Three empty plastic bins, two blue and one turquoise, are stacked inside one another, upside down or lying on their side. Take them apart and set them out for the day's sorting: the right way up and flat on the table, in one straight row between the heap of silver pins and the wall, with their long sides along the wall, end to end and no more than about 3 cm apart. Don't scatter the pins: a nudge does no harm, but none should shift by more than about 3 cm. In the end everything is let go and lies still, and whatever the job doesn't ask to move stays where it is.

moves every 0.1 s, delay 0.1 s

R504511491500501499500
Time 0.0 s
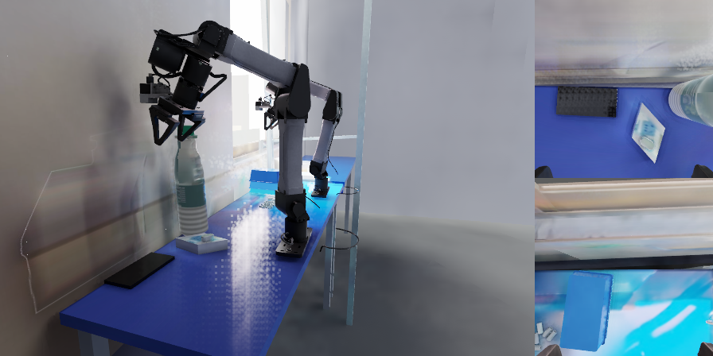C511 R495509633456588515528498596092 L438510434456589514526498596092

R507523482499502499500
R509532476499503499500
R508529476500505501500
R505521483501506503500
R502523485501508503500
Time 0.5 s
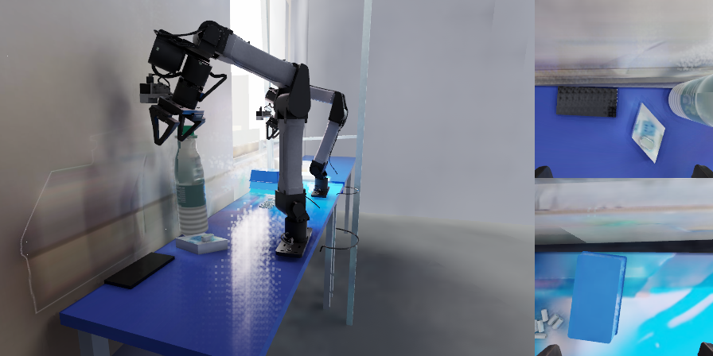C511 R498522623461592511527500596092 L438510434456589514526498596092

R500526486501508502500
R500527485501508502500
R499528486502508503500
R498529486502509504500
R498526488502508505500
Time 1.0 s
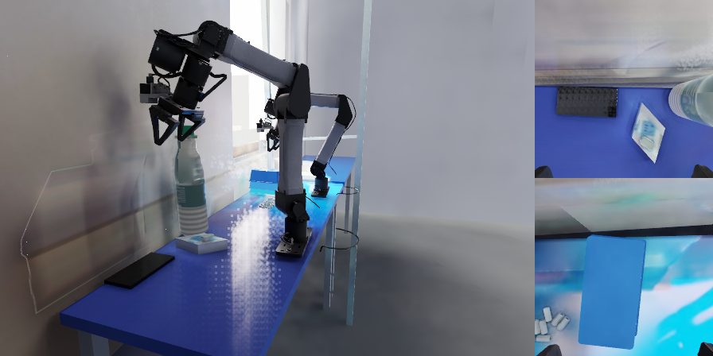C511 R500536614465593511530500595092 L438510434456589514526498596092

R496523492502509506500
R494519496503509507500
R493516497503508507500
R493511499503507507500
R493508502504506508500
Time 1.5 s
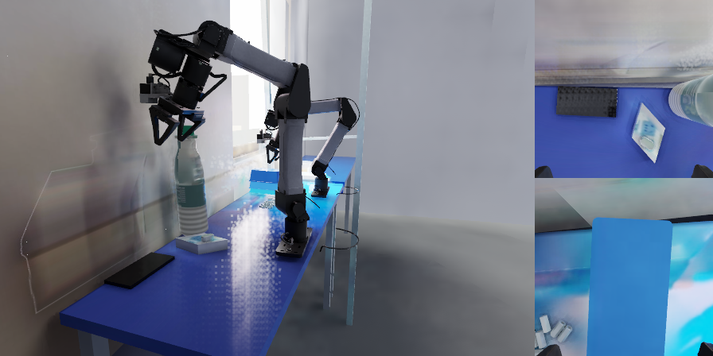C511 R500547610465593513534499594092 L438510434456589514526498596092

R494505504504506508500
R495504504504505508500
R494503504504505508500
R495503504504504507500
R495503504504504507500
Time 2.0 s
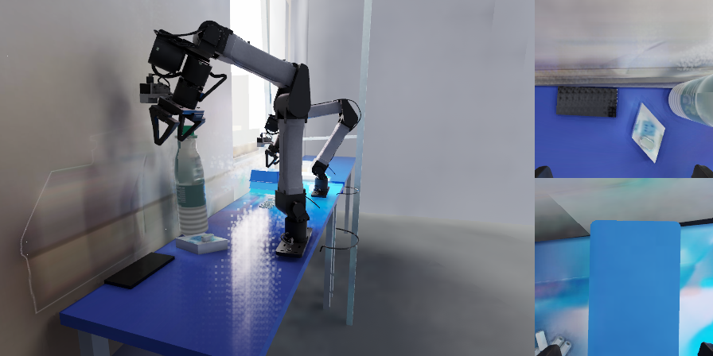C511 R498551609461591517537499593092 L438510434456589514526498596092

R495503504504504506500
R496500504503504506500
R497497504503503505500
R498496504502503504500
R499496504502503504500
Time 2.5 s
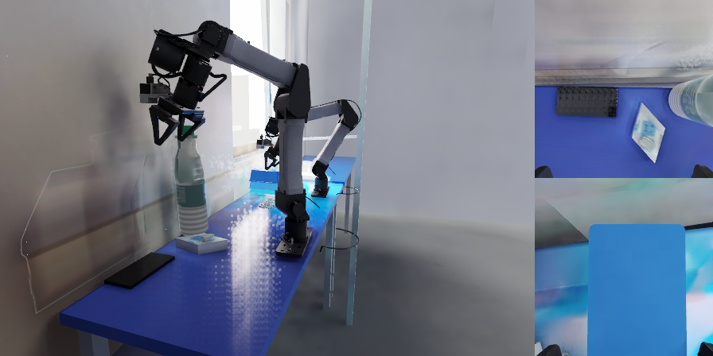C511 R497553609459589519539498592092 L438510434456589514526498596092

R500496504502503503500
R500496504502502503500
R500496503502502503500
R500496503502502503500
R500496503502502503500
R500496503502502503500
R500496504502502503500
R501497503502502502500
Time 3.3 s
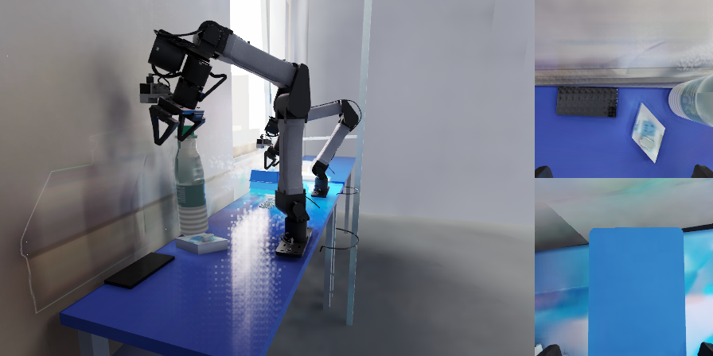C511 R497552609457588520540499592092 L438510434456589514526498596092

R501499503
hold
hold
hold
R498510505
R495519508
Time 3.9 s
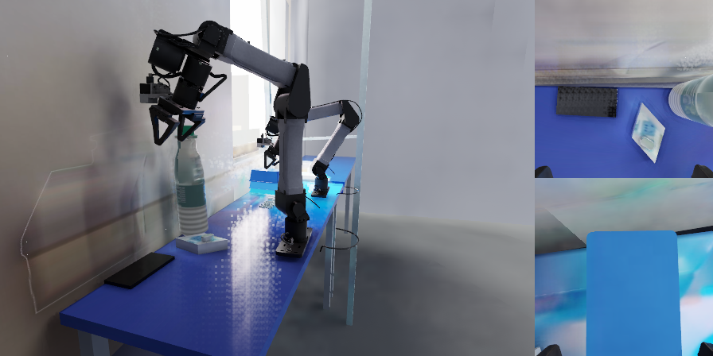C511 R497552610457588521540498592092 L438510434456589514526498596092

R492524508
R487523505499499500500
R484521502498497500500
R484521500497496499500
R488514498497496500500
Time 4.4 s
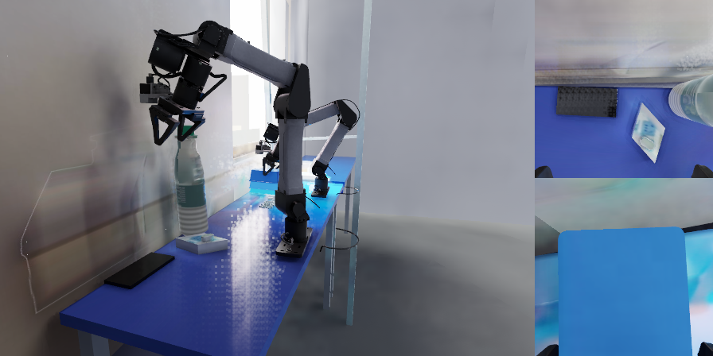C511 R495561612458588522542497591092 L438510434456589514526498596092

R492508496497496500500
R495503496498497500460
R497504497498497499460
R498504497498497499460
R498504497498497499460
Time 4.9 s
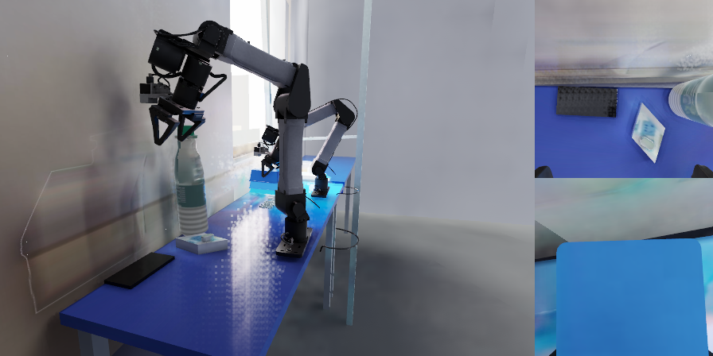C511 R493563612457588522542498591078 L438510434456589514526498596092

R498504497498497499460
R499494497498497498490
R500484497498497498490
R500471497498497499490
R499460497
R500467498
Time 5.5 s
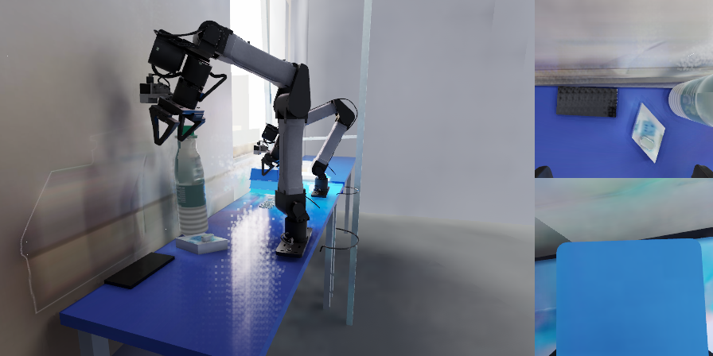C511 R493559612458588521541498591078 L438510434456589514526498596092

R503480498
R506490498498499498490
R505492498
R502491498
R500490498
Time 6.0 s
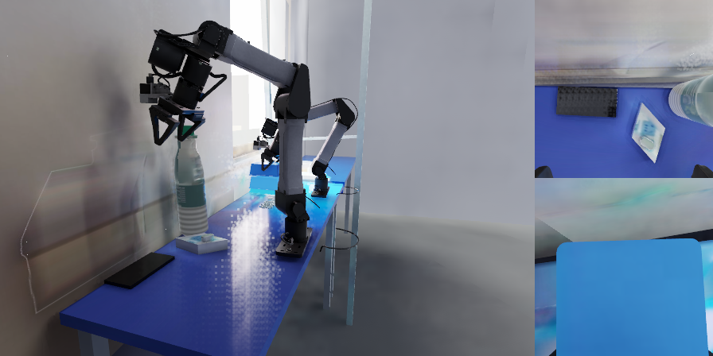C511 R493555612459589521540498591078 L438510434456589514526498596092

R500490498
R499490498
R499490498
R499490498
R499490498
R499490498
R499491499
R500493499
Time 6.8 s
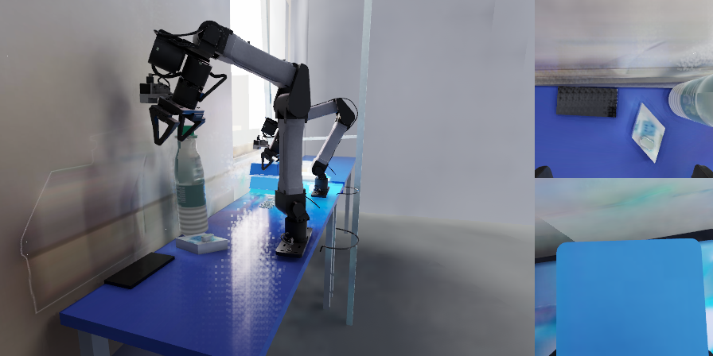C511 R493553612458589520540499592078 L438510434456589514526498596092

R501496499
R501498499
R500497500
R500497500
R500497500
R500497500
R500497500
R499497500
R499498500
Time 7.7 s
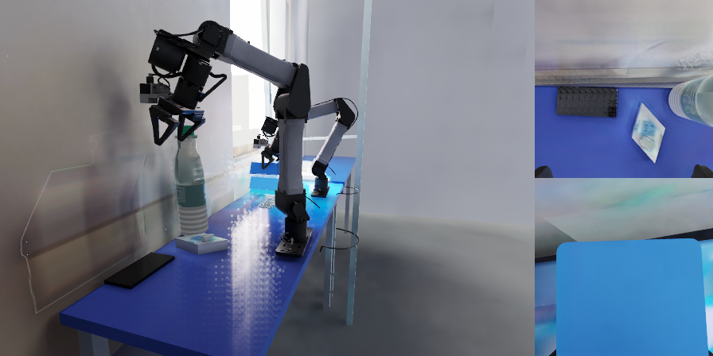C511 R493553612458589519540499592078 L438510434456589514526498596092

hold
hold
hold
R499490493493501499490 L506501514500504502460
R498482486486503497490 L512502528501507504460
R497483486486504497490 L512499528500507505469
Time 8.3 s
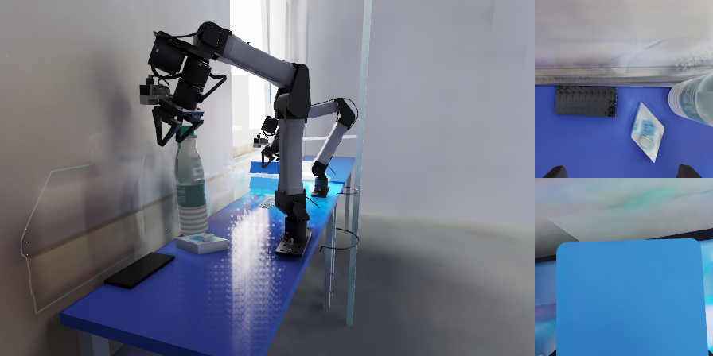C511 R492549611457589515540504592078 L439513437459590516529496596053

R500493482484505494490 L514490533500509510489
R505503479483505491490 L514487535500509513494
R505502477481506490490 L516492541502511513500
R503498476481506491490 L517491544503512513500
R502498474480506491490 L515491544504512514500
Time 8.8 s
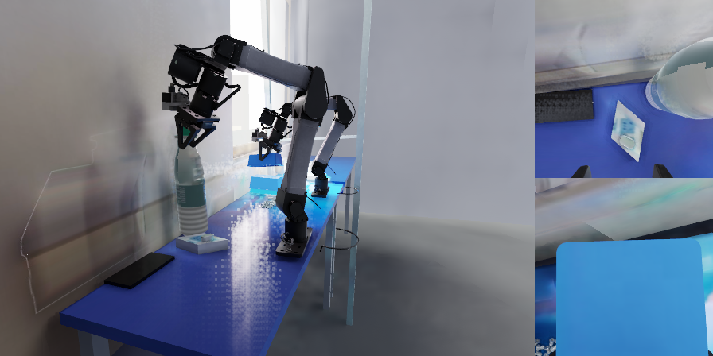C511 R491543605460592503544517588078 L446514448455587519540500592042

R503499473480506491490 L515491546505512514500
R503503479485505492490 L509491533505508512500
R503503478485505492490 L510490533506508512500
R502503476484505491490 L511492535506509512500
R501501472481505490490 L517494544507513513500
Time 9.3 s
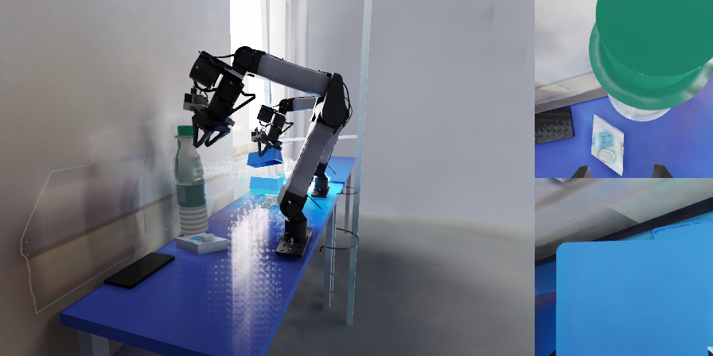C511 R491540599464592487551531580078 L453516464450582528553504585042

R500500469480505490490 L519492545507513514500
R501499467479505489490 L519491544508513515500
R502499467480504489490 L516491540508512514500
R501499466479504489490 L515492537508511514500
R501499465478505488490 L515492537508511515500
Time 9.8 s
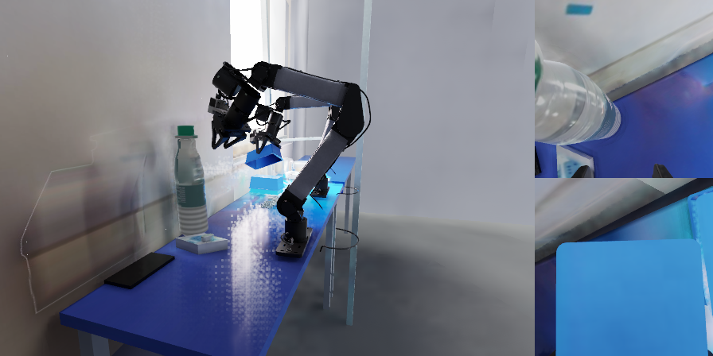C511 R489537590469590469557544570078 L462518481449574544570506571042

R501499467479504488490 L513492533508509514500
R501498465479504488490 L514490532509509515500
R501497464478504487490 L513489532510509516500
R501497467480504488490 L511489528509508514500
R499496466478504487490 L512488529510508515500
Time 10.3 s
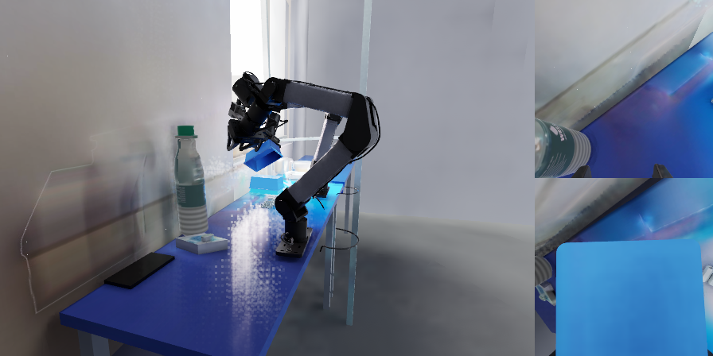C511 R489535581474585453564551557078 L471521494451566557581510557042

R498495464477504487490 L513487531511509515500
R497495467480503489490 L512488527511507514500
R495493466478503489490 L513485526513507515500
R494491464477503488490 L515484527515508516500
R494493469480502490490 L513483523514506514500
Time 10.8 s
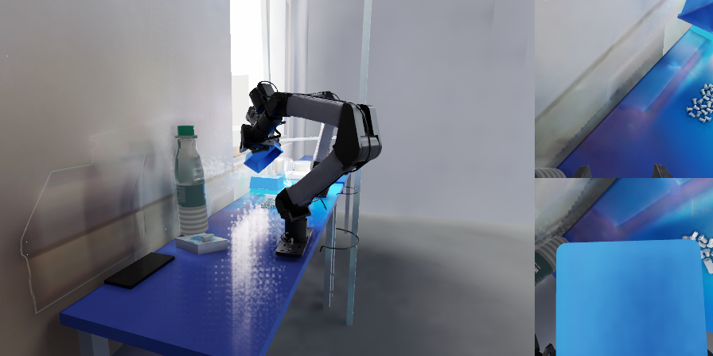C511 R489532570481574436573555541078 L482524507457556571590518540042

R494492466478502488490 L514482523516506514500
R493489464476502487490 L517480525518507515500
R494493470480501489490 L514482520516506512500
R494492468478500487490 L515479520518506513500
R495491466476500485490 L517475522520507515500
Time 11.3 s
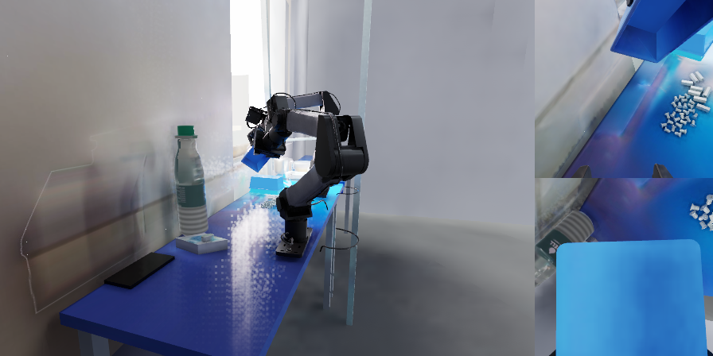C511 R487528562484562423579555528078 L490526515463545581593525528042

R495490462473499483490 L526479528521511517500
R496491463473498481490 L525477527522510517500
R498496472479497483490 L512472520521505514500
R500501481485497487490 L506467519521503513500
R502505488490497490490 L503466519520502512500
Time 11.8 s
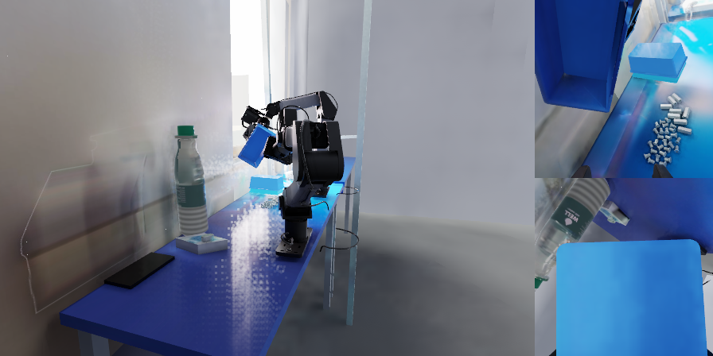C511 R484522553489544411585550514078 L501529524472529592592535516042

R504508490493497492490 L505471520518503512500
R505510491495497492490 L504477515514502509500
R505512492496497493490 L501476513514501508500
R505512493496497493490 L500475511514500507500
R505512493496497493490 L500477511513500507500
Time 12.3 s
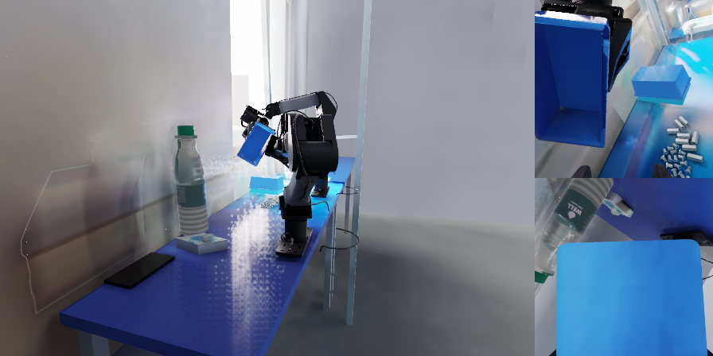C511 R483521552489540409586549512078 L502526530474518595589542516042

R505512493496497493490 L500480511511500506500
R505512493496497493490 L499479510511501506500
R505512493496497493490 L499479509511501505500
R506512493496497493490 L500480508511501505500
R506512493496497493490 L501480505510501504500
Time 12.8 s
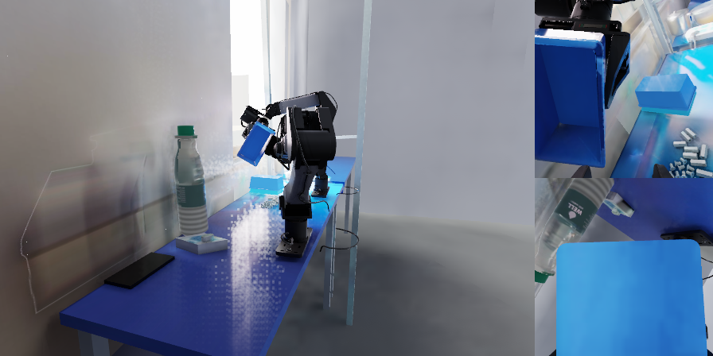C511 R483521551489540409586549512078 L502526534474513596587546517042

R506512493496497493490 L501481502509501503500
R506511493496497494490 L501482500508501503500
R506511493497497494490 L501482500508501502500
R506511493497496494490 L501483500507501502500
R506510493497496494490 L501484499507501502500
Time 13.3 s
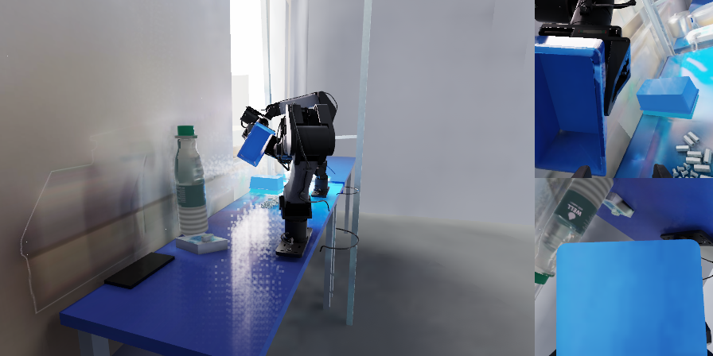C511 R483521551489540409586549511078 L502526535475511596587547517042

R506510493497497494490 L501485499507501502500
R506510493497497494490 L501485499507501502500
R506510493496497494490 L501485499507501502500
R506510493497496494490 L501484500506501502500
R506510493497496494490 L501484500506501501500
R506510493497497494490 L501484500506501501500
R506510493497497494490 L501484500506501501500
R506510493497497494490 L501484500506501501500
R506510494497497494490 L501484500506501501500
R503505497498498497490 L499478507509503503500
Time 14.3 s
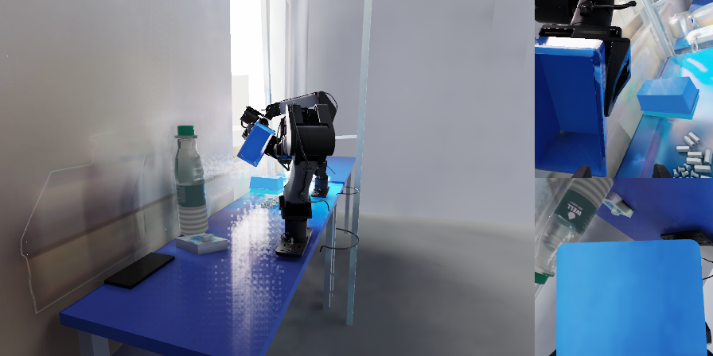C511 R483522551490540409587549512078 L502526535475511596586547518042

R499499501500501500490 L497472513511505504500
R498499501 L495470519512507505500
L497468523512509506500
L500463524513509506500
L502460523513509506500
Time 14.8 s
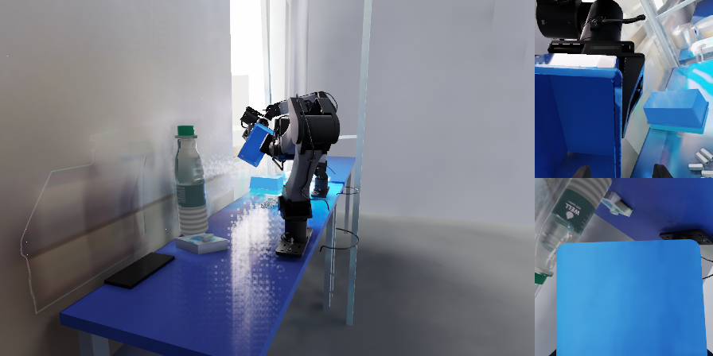C511 R484522551490540409587549512078 L498523542478504598586549517042

L502462522513507505500
L500470522510504504500
L500479521507502502500
L499482519505501502500
L500482513505501502460
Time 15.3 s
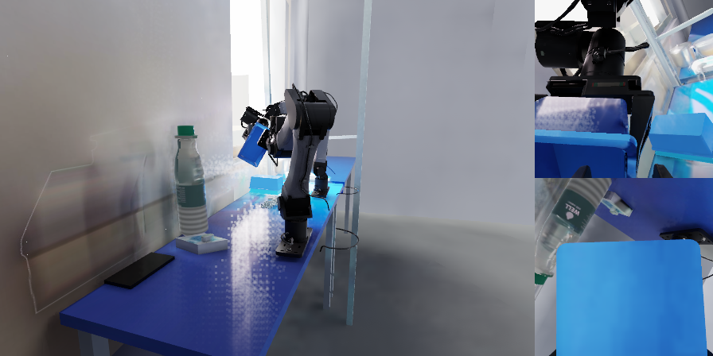C511 R484522551490540409587548511078 L498518549483497598585550517042

L501484507505501502460
L502486504504501501481
L499485503504499501500
L499485503504499501500
L499485503504500501500
L500485503504500501497
L500485503504500501497
L499485503504499501497
L499485503504499501497
R501501500501499500516 L500485503504500501497
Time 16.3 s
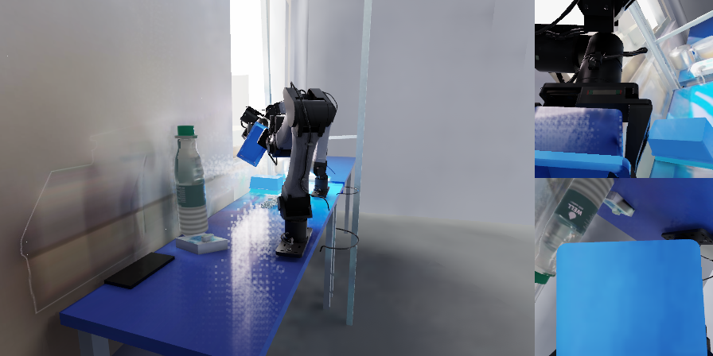C511 R483521551489539409587548511078 L498517551484496599585550516003

R501501500501499500516 L500485503504500501497
R501501500501500500514 L500485503504500501497
L499485503504499501497
L500485503504500501497
L499485503504499501497
L500485503504500501497
L500485503504500501497
R503496510499499498500 L499487497504500501497
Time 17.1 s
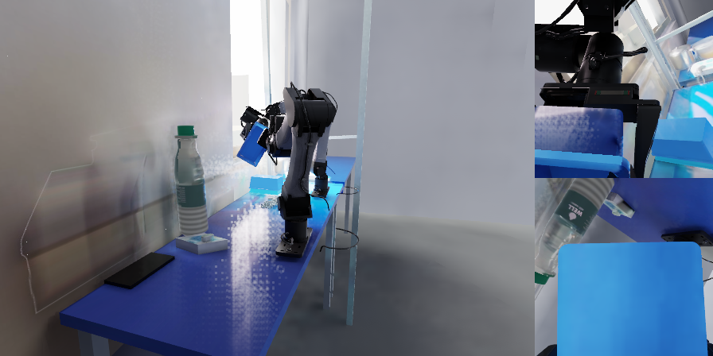C511 R483522551489540409586549511092 L498517551484496599585550516003

R505492520497498496500 L499489492504499501497
R506489528500499499500 L495498489499499501497
R507491530502499500500 L492506487493498500497
R511500528509498502500 L488519487484498498497
R513506527514498503500 L487532490476498497497
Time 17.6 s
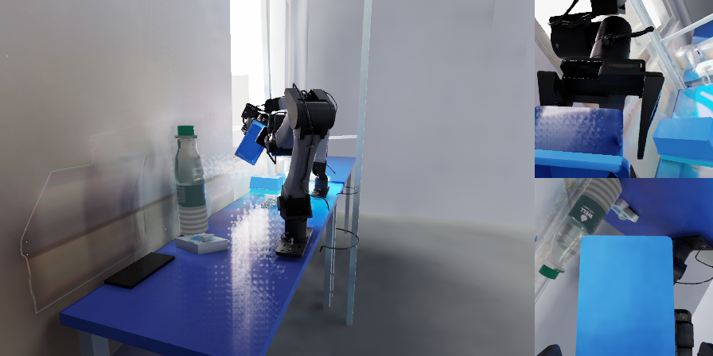C511 R483516561485543411584553511092 L495517548481499598585550517003

R513515528519498505500 L487536492473498497497
R514520530522498506500 L488531492473498497497
R515523531524497508500 L489528490473499497498
R516522532526496510500 L488529489472499496497
R516523532526495510500 L488531487472499496497
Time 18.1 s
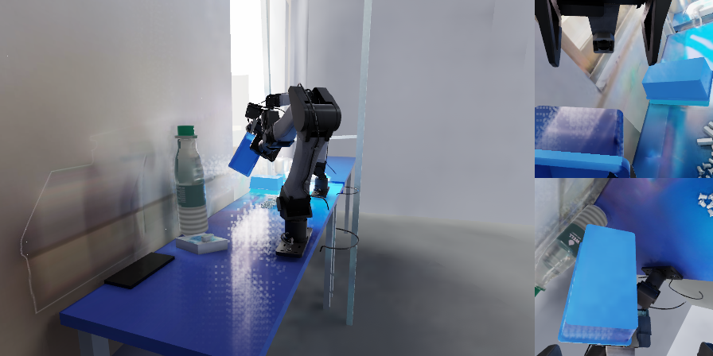C511 R487521571480562424578557527092 L488529545477531592587550505003

R516527533527495508500 L489536487470499495497
R516533533527495506500 L490539486469500494497
R517537534527495504500 L491538484469500494497
R517538534527494504500 L491535483470500494497
R515537535527494504500 L492534482470500494497
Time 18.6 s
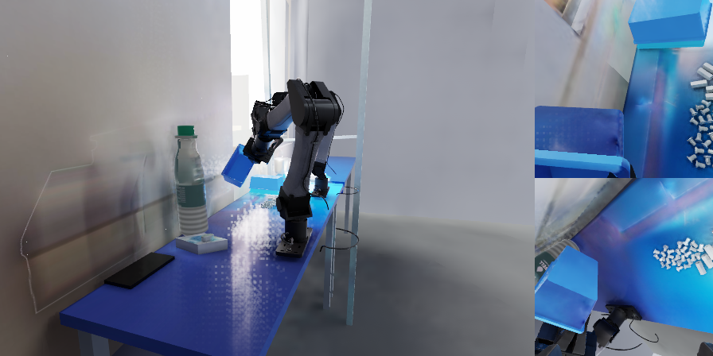C511 R491527581475578443569556546092 L483539542477558578589544494003

R514536535528494505500 L491533481470500494497
R513536536528494505500 L490533479470499494497
R509534537528493506500 L490533477470499495497
R506533537528493507500 L490533476469499495497
R503533537529493507500 L490533475468499495498
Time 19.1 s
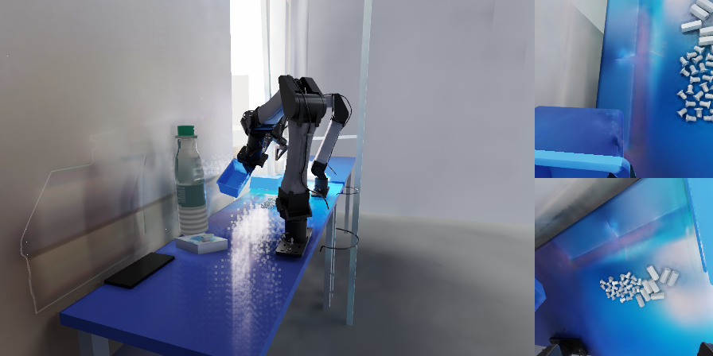C511 R498539592473591469560541569092 L478551538483583552593531480003

R502532537529493507500 L490533475468498495498
R499531536529493508500 L492533474467498495497
R498530535529493508500 L494533473467499495497
R496521526522495506500 L496523475474499497497
R493518523521494506500 L499522475476499497497
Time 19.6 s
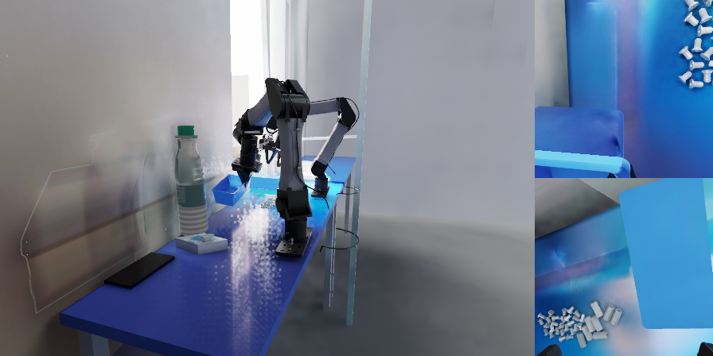C511 R501549602468594493552524582092 L474562536488596527595519475003

R491517521520495506500 L500519476476500497497
R493520520519495505500 L500520479476500496498
R494514516515497504500 L501516480480500497498
R492511514513497505500 L504509478484500498497
R491511512512497505500 L505503479488500499497
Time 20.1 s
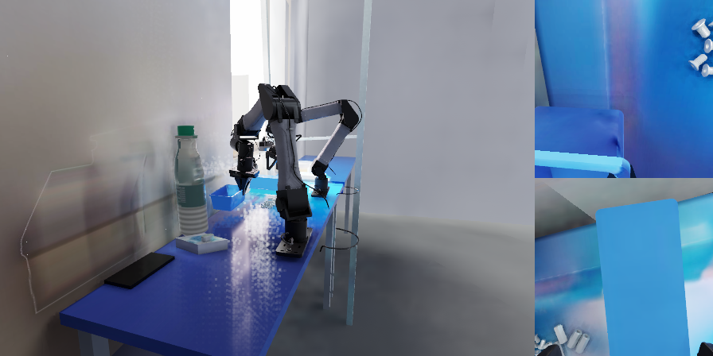C511 R500555607463593507546511588092 L473568535491599511595512473003

R493513510512497504500 L504501482489501499497
R493513510512498504500 L503501484490500499498
R493511510512498504500 L504501484490501499498
R493511511511499504500 L504501484491501499497
R493509510510499504500 L504501484490501499498
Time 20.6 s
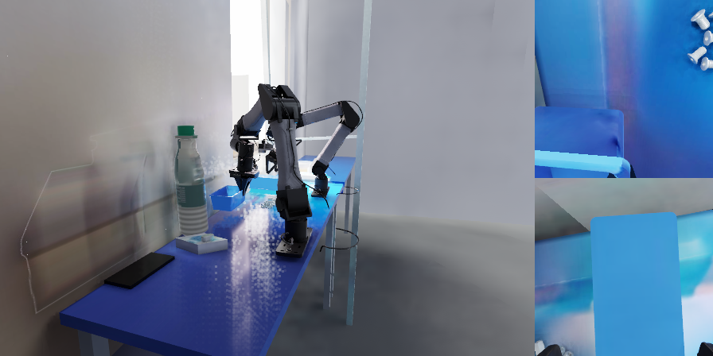C511 R499558608459590515542504591092 L473568534491599509596512473003

R494507509508500503500 L504501484490500499498
R495504507506500502500 L504501484490501499497
R496503506505500502500 L503501484491500499497
R498504505504500501500 L503501484491500499498
R498504505504500501500 L504502485491501499497
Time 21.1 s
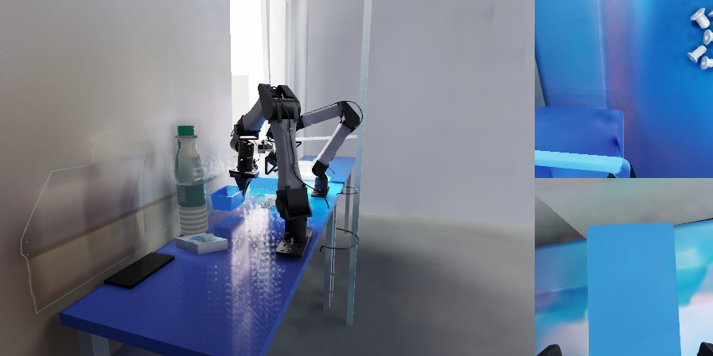C511 R498559609457589518541501591092 L473568534491599509596511473003

R498505505504500501500 L504502485491501499497
R498505505504500501500 L504502485491501499498
R499505505504501501500 L504502485491501499498
R499505505504501501500 L504502485491501499497
R499505505503501500500 L504502485491501499498
R499505505503501500500 L503501486491500499497
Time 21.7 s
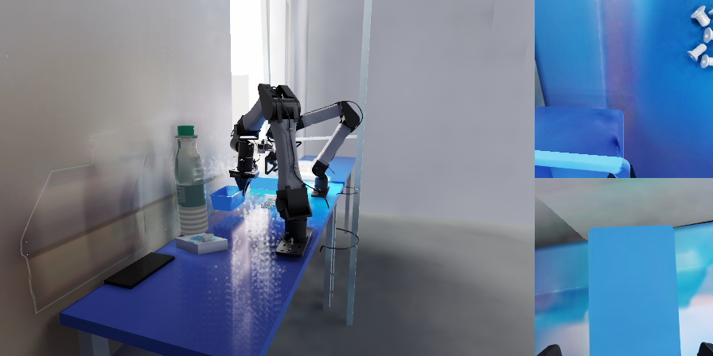C511 R498559609457588519541500591092 L473568533490599507595511472003

R500505505503501500500 L503502488493500499497
R500505505503501500500 L503502490494500498497
R499505505503501500500 L503502491496500498498
R500505505503501500500 L503502493496500498498
R500505505503501500500 L503501494497500499498
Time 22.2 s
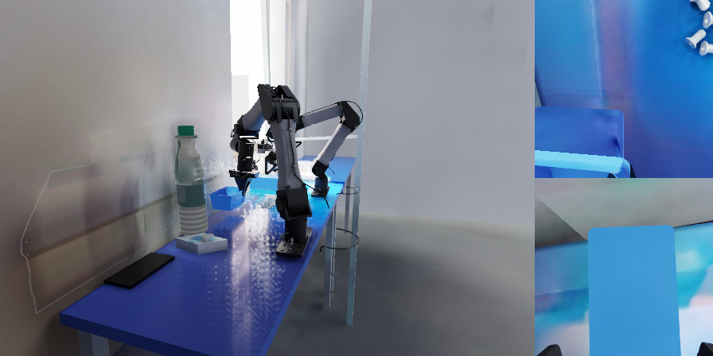C511 R498559609457588519541500591092 L473568531491599504595510472003

R499505505503501500500 L504501494497500499498
R499505505503501500500 L503501494497500499498
R499505505503501500500 L503501494497500499498
R500505505503501500500 L503501494497500499498
R499505505503501500500 L503501493497500499498
R500505504503501500500 L502501493497500499498
R500505504 L503501493497500499498
R500506504 L503501494497500499498
R500506503 L503501494497500499498
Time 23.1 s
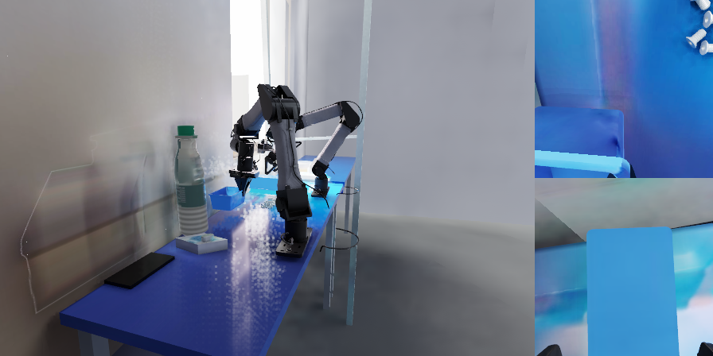C511 R497559610457588519541500591092 L473568531491599504595510472003

R500505503 L503501494497500499498
R500505503 L503501493497500499498
R500505503 L503501493497500499498
R497515507503500499500 L505507496497500499498
R494525510504500498500 L507513498497499499498
R491532510503499498500 L509518500497499499498
R488532508 L511522501
R485526506500499501500 L511523500
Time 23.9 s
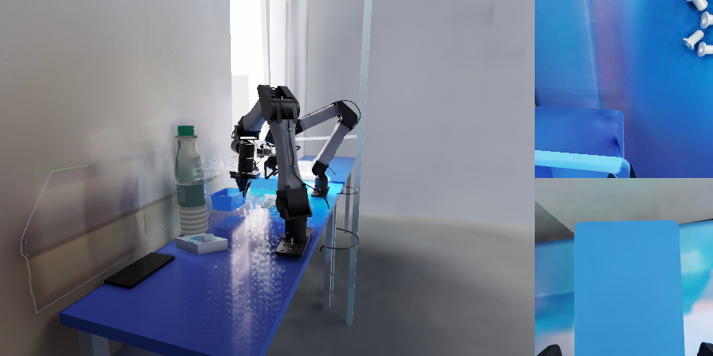C511 R497567611460589521540497592092 L474571532491600503595509470003

R484523504 L509523499499497499498
R488516503 L506521498499497499498
R492511500 L505521497499497499498
R495507499498499501460 L505517497499497499498
R498508499498499500460 L505513496498497499498
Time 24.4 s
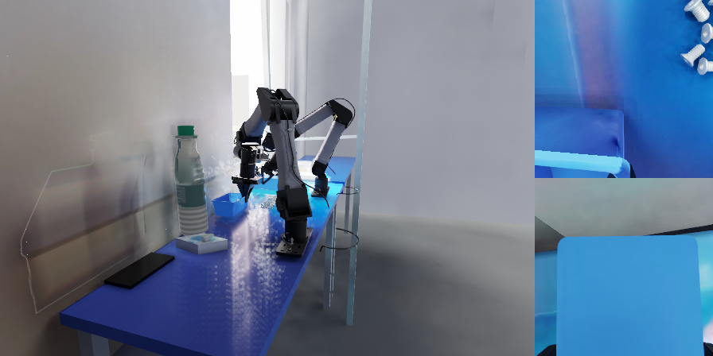C511 R493570612457588521540498592076 L475576533491600503595509471003

R500509499498499499460 L505510496498498499498
R500509499499499499460 L505509496
R500509499499499499460 L505509496
R500499499 L506509496498498499528
R500489499 L505508496498498499528
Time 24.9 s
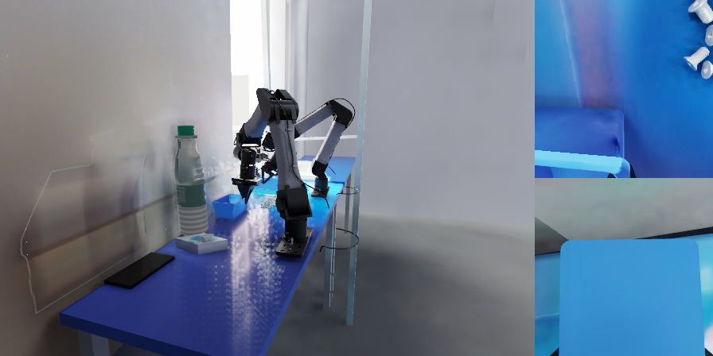C511 R493570612457588521540498592076 L475576533491600503595509471011

R500477499 L506497495498498499518
R499465500 L506486494
R497454496495501503490 L506471495
R498451492492502504490 L506458496
R499460480487502503490 L505463489498492498512
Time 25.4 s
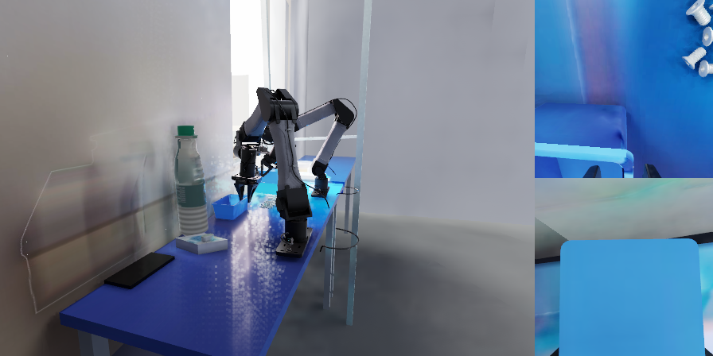C511 R491558612454587519539500592076 L474572534491600503595510471029

R500470469483503502490 L504472481496487497512
R500479463481503502490 L504482475494484496507
R497483457480503503490 L501486473493482495500
R492483456480504504490 L496487472493481495500
R488481454480504505490 L494488472493480495500
